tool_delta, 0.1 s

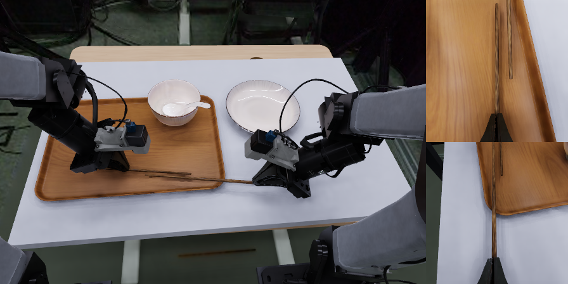R 118 515 290, -71 71 2, 5 2 100, 4. L -154 526 319, 51 86 -3, -7 1 -100, 4. Camera 550, 4 80 59, 100 -5 0

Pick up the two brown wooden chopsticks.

R504505497499501499496 L500500500500500500496
